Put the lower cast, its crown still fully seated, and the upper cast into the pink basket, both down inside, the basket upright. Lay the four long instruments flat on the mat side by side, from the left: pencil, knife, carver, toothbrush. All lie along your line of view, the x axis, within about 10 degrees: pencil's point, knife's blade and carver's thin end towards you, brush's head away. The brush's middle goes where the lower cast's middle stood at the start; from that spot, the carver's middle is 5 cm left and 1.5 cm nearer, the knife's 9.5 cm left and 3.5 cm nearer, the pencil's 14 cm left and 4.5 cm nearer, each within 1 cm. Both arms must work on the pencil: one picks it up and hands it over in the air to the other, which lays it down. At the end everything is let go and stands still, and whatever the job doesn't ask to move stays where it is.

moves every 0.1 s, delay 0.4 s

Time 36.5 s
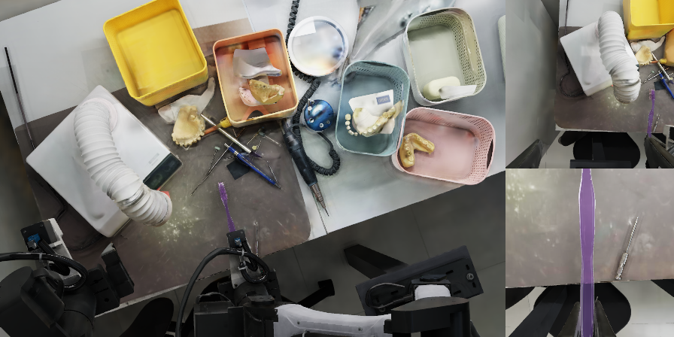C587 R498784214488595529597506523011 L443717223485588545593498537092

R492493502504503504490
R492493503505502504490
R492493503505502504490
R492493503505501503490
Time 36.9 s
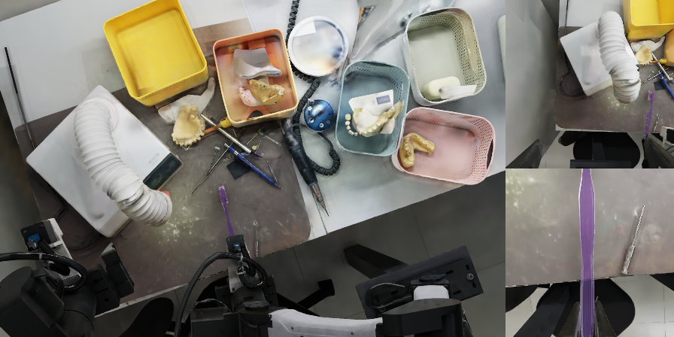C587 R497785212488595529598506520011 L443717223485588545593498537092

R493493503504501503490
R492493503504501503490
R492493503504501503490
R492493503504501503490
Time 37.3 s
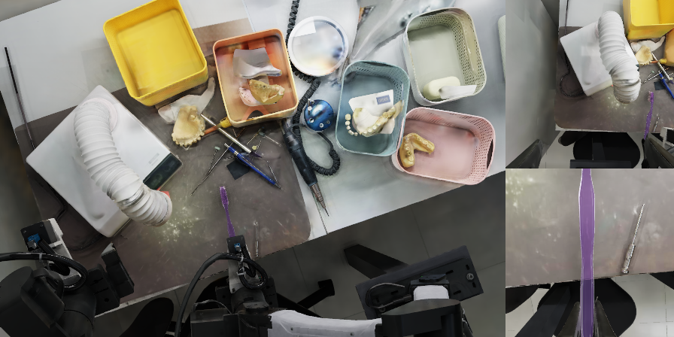C587 R497785212488595530598506519011 L443717223485588545593498537092

R492493503504501503490
R492493503504501504490
R494494502504501503490
R497496502503501502490
R497496502
R497497502
R497497501
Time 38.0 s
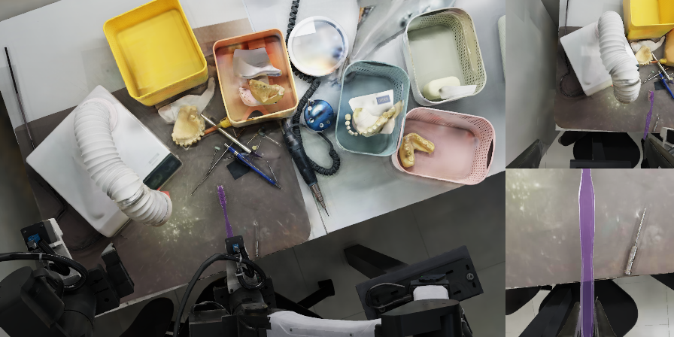C587 R496785212487594531598507519011 L443717223485588545593498537092

R497497501
R497497501
R497497501
R497497501
R498497501
R499498501
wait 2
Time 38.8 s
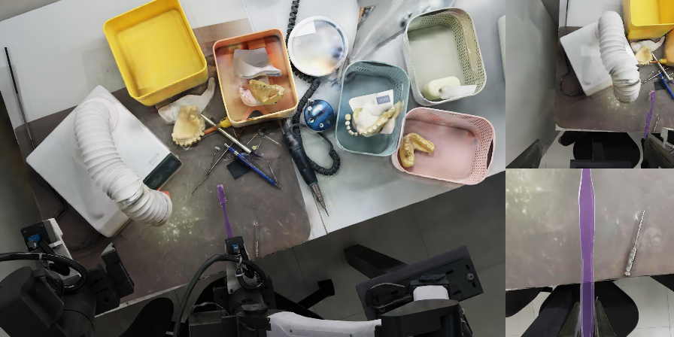C587 R495784212487593533598507519011 L443717223485588545593498537092

hold
R501504500500500498490
R502507500
R503510501500500497490
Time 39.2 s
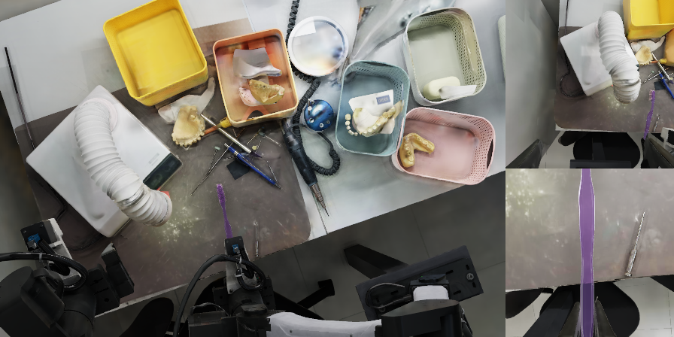C587 R495784213486593534598508519011 L443717223485588545593498537092

R504509501500500496490
R505510501500500496490
R504510502500500496490
R504510502500500496490
R504511502500500496490
R503508502
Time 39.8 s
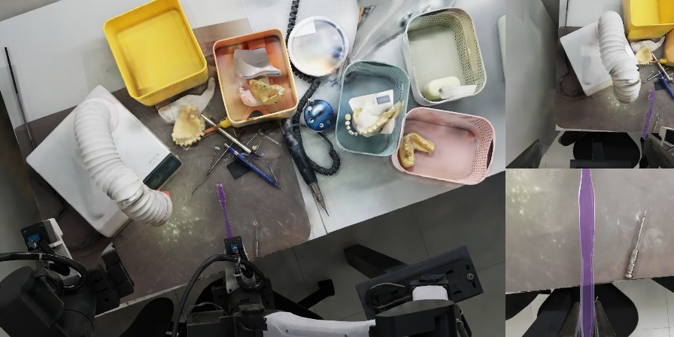C587 R495786213489593534598505519011 L443717223485588545593498537092

R503505502
R502503502
R502503502
R502503502
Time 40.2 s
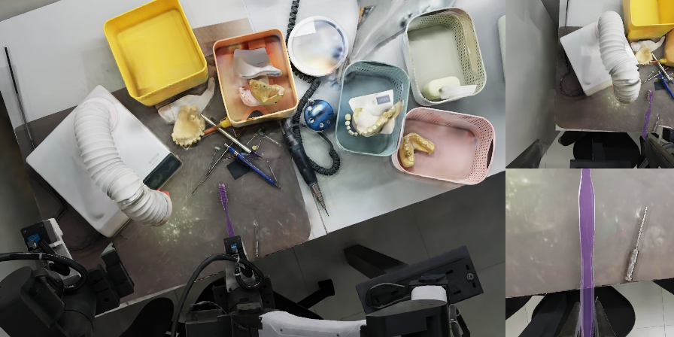C587 R496788213491594534598502519011 L443717223485588545593498537092

R502503502
R502503502
R502502501
R502502501
R502501501
R502501501
R502501501
R502501501
R501501501
R501501501
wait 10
R501501500500500500514
R501501500500500500511
R502501500500500499508
R502501500
hold
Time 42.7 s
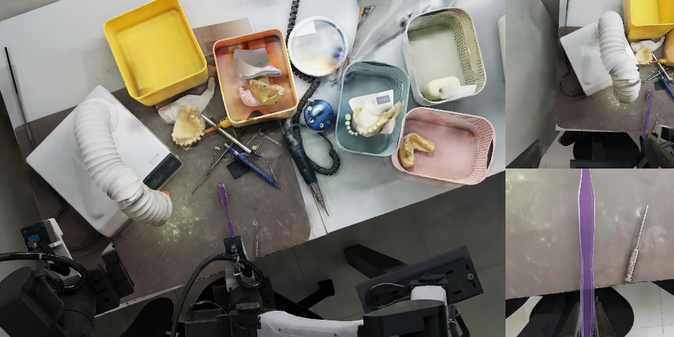C587 R496789213492594534598501519012 L443717223485588545593498537092

hold
hold
hold
hold
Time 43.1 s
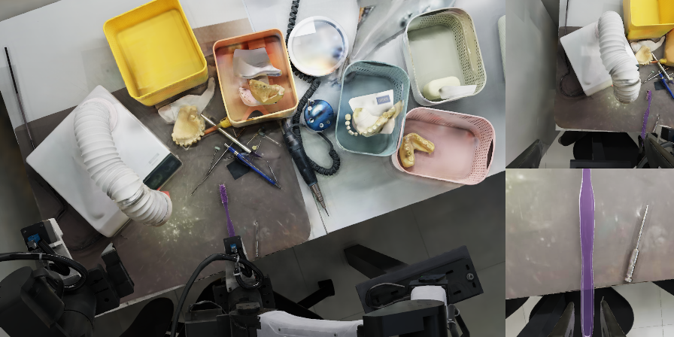C587 R497789213492594534598501519022 L443717223485588545593498537092

hold
R498487499500500502500
R495473498499500503500
R492464500499500505500
R487457501499500507500
R484460514501495507494
R481465527502490506494
R483472531503489504500
R484480534503485501494
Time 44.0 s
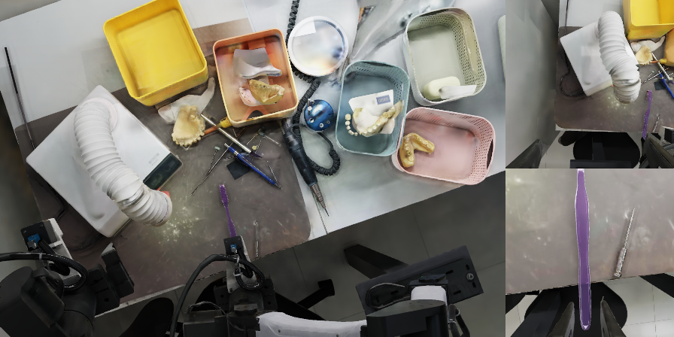C587 R498784213496594534598497519022 L443717223485588545593498537092

R482487536504482499494
R482491536503482498500
R482492537504480498500
R481494538505478497500
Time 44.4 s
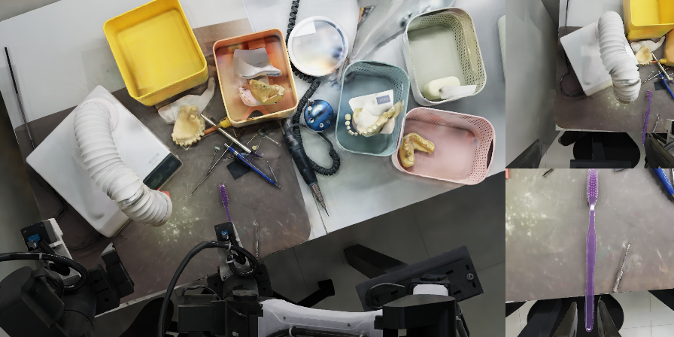C587 R495779220493594535597497525016 L443717223485588545593498537092

R483493533504480498500
R482491534505478498495
R482491536506476499495
R481490538507474499500
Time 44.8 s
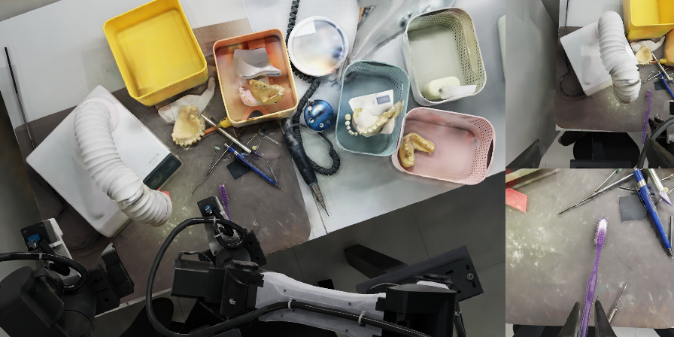C587 R491777233490593536591494540012 L443717223485588545593498537092

R483491537508473498500
R483491534508472498496
R483491532508471499500
R483491530508471499500
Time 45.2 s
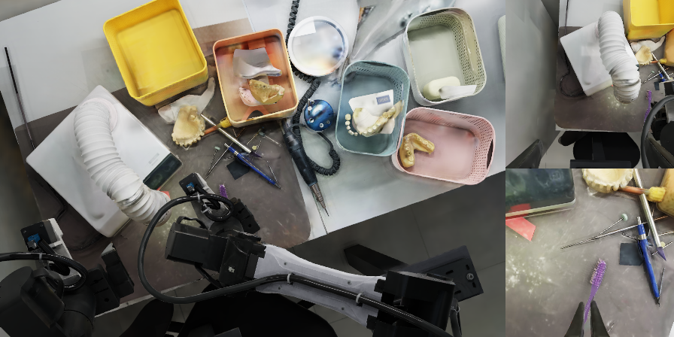C587 R487776245485591539582489557004 L443717223485588545593498537092

R484491528508471499500
R484492526508471500500
R484491526509472501500
R485491525509472501500
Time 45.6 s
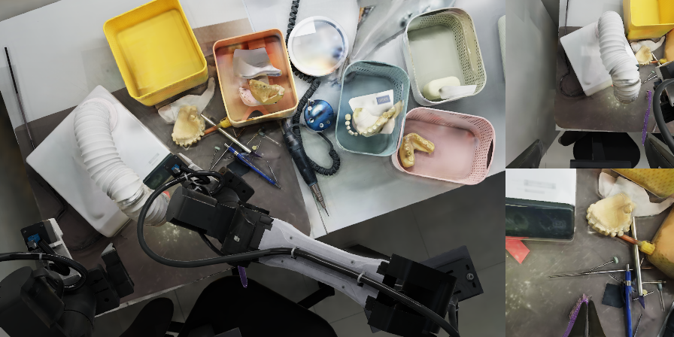C587 R483775257477588541565483574000 L443717223485588545593498537092

R486492523508472500500
R485493522508471500500
R483490523508471501500
R483489522509472502500
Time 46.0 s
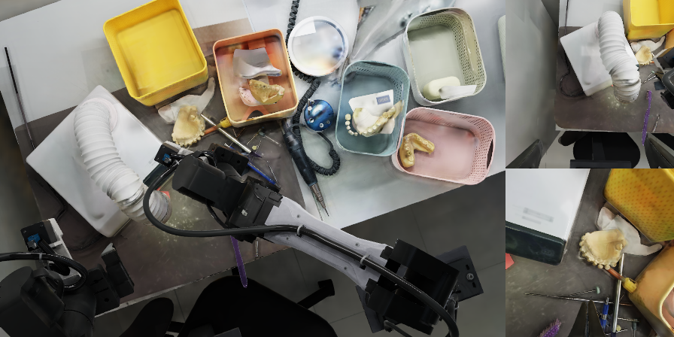C587 R480774268466584542542474587000 L443717223485588545593498537092

R484489520508474503500
R486490514506478503500
R487494509505483503500
R487496507504486504500
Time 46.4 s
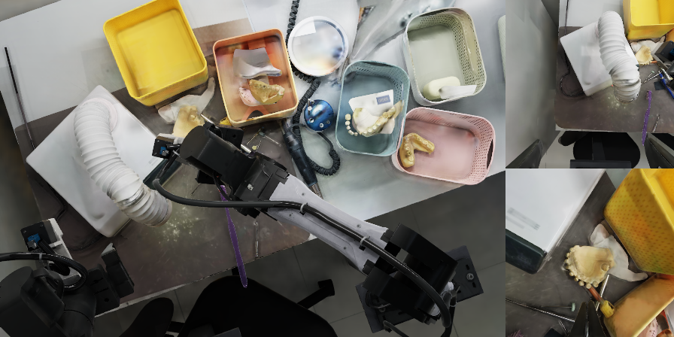C587 R479774275459583538521468592000 L443717223485588545593498537092

R488498506503489504500
R490499506502491504500
R490498507502492504500
R490498507502493504500
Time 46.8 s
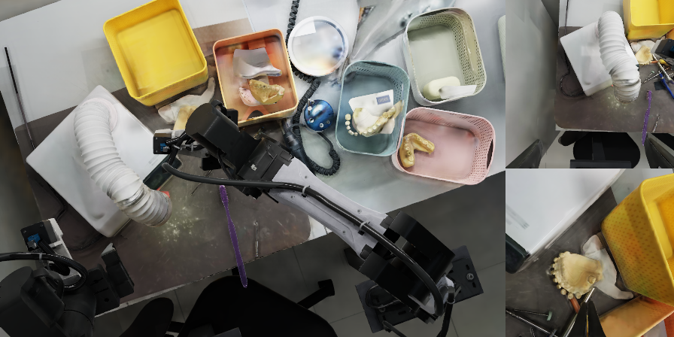C587 R477774280453581534503463593000 L443717223485588545593498537092

R491497507502494504500
R491494505502495504500
R492492504501497505500
R492490504501498505500
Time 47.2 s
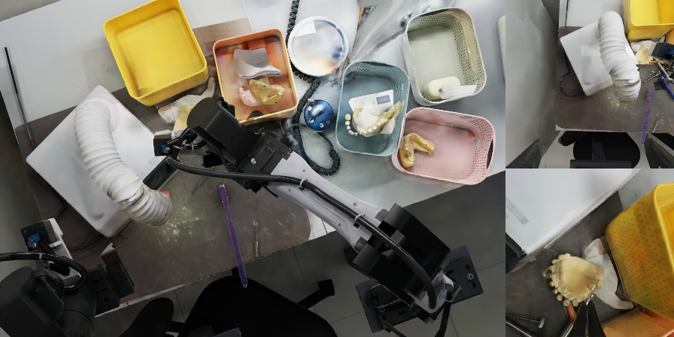C587 R476777281450581531496462592000 L443717223485588545593498537092

R493491503500498505500
R493492503500499504500
R493492503500499504500
R493492503500499504500
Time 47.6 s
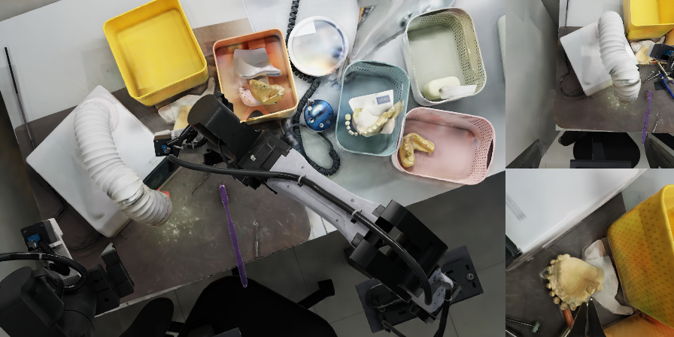C587 R475778282449581530493461592000 L443717223485588545593498537092

R493491503500499504500
R493491503500499504500
R493492503500499504500
R494492503500499504500
R494492503500499504500
R494492503500499504500
R494492503500499504500
R494492503500499504500
R494493503500499503500
R495495502
R497498500
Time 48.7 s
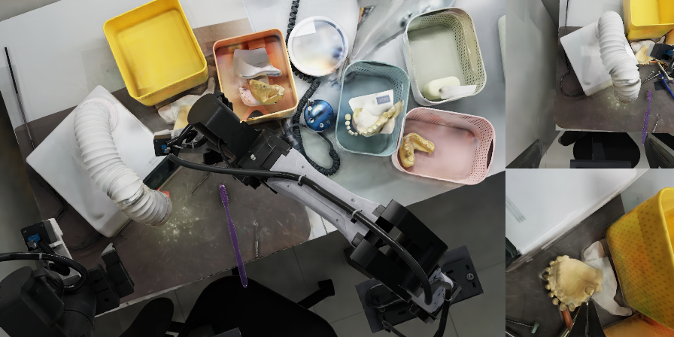C587 R475778282449580530492461592000 L443717223485588545593498537092

hold
hold
hold
R494504511
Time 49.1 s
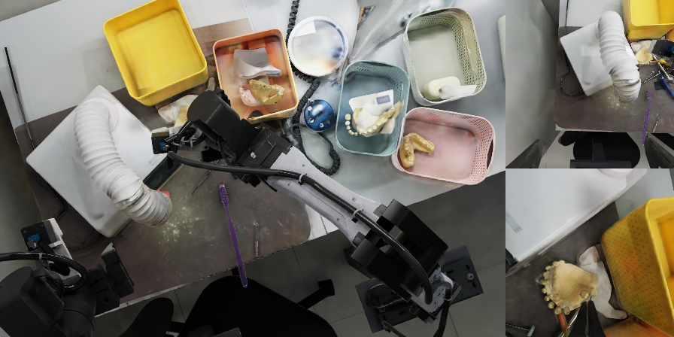C587 R474776283446579530493460592000 L443717223485588545593498537092

R490507520499499499500
R489509524
R495507515
R496508508499499498500
R497510505498499497500
R497512505498499497500
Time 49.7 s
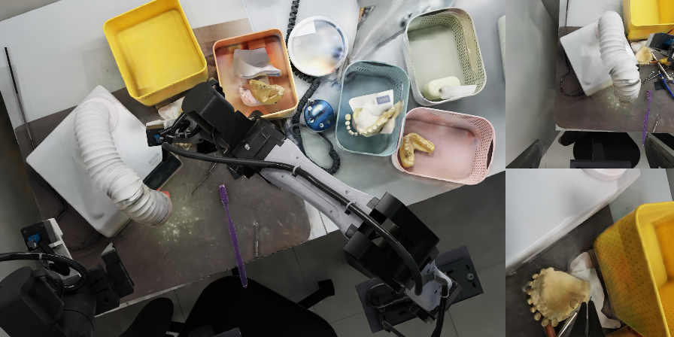C587 R471777289446579530493461592000 L443717223485588545593498537092

R499512504498500497500
R501510502
R501508500
R502509500499500498500
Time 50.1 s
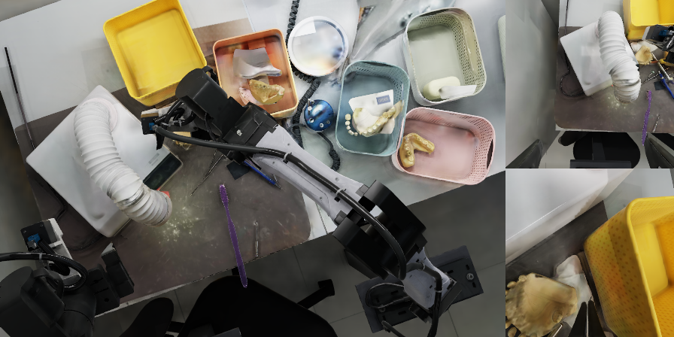C587 R469779291447580529492462592000 L443717223485588545593498537092

R502511499498500497500
R501512500498500497500
R502508499
R502504499
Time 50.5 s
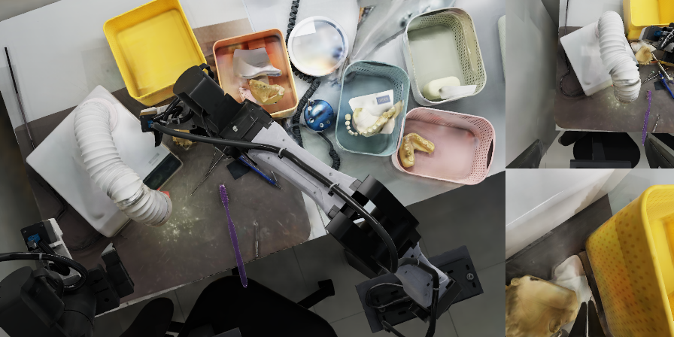C587 R469783292449581527491463592000 L443717223485588545593498537092

R502502499
R502501499
R502501499
R502502499
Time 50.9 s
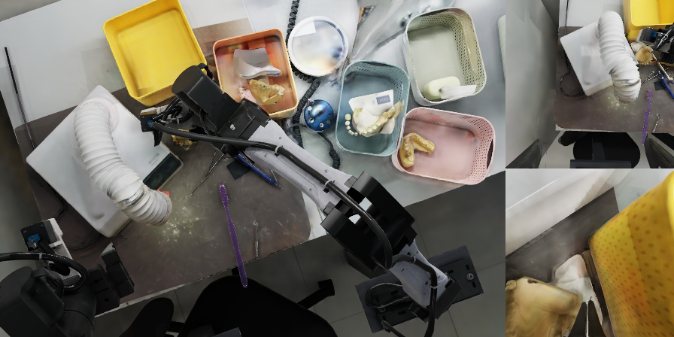C587 R468785292450582526490464593000 L443717223485588545593498537092

R502501499
R502501499
R502502499
R502501499
R502501499
R502502499
R502501499
R502502499
R502501499
R502501499
R502502499
R502502499
R502502499
R502502499
R502501499
R502501499
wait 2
R501501497
R501501494498499498500
R501501491498499497500
